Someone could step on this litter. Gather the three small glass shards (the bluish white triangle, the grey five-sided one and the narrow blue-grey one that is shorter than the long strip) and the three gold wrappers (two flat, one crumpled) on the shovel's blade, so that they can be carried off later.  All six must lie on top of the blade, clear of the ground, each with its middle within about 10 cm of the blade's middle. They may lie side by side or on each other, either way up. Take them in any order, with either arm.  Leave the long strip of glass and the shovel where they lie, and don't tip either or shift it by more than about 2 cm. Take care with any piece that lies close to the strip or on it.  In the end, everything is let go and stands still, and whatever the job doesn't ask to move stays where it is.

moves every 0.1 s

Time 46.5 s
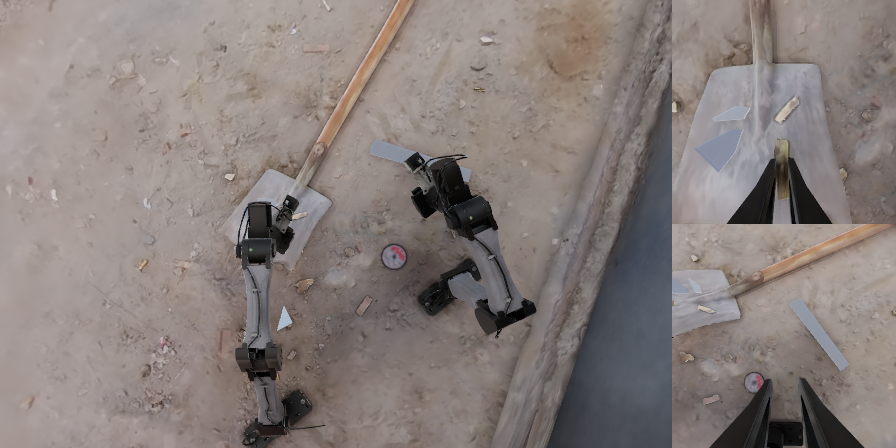C583 R552805313470587539580501559029 L465842293521592532585499448014

L518527499496507497490
L515525500497505497490
L513525500496504497490
L511520500497504497490
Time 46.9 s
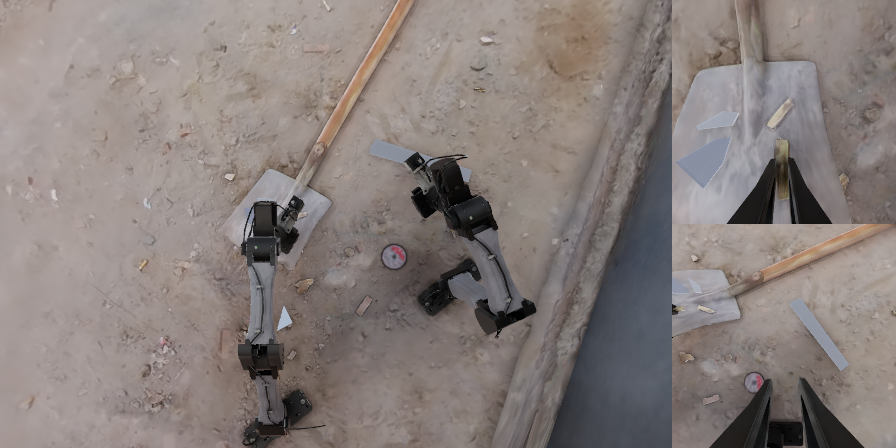C583 R552805313470587539580501559029 L468846293522593531584498446014

L510518500497503497490
L510517499497503497490
L510518498497503497490
L509518497496503497490
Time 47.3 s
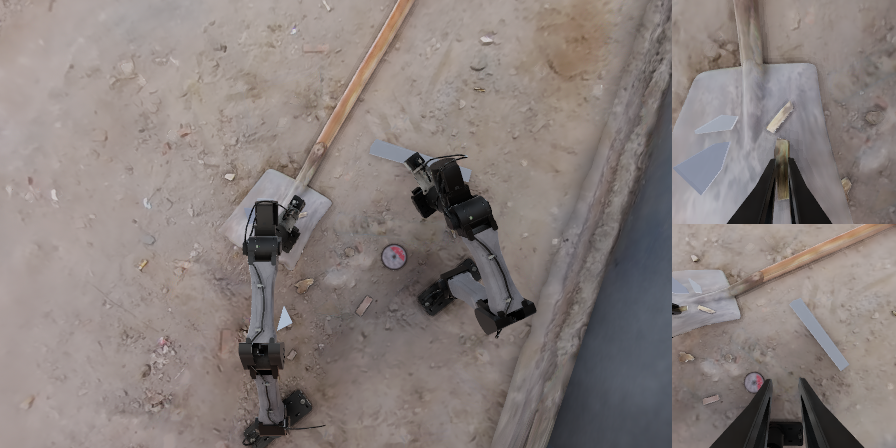C583 R552805313470587539580501559029 L468847294522592531584499445014

L508516497496503497490
L508513497497503497490
L508513497497503497490
L508513497496503497490
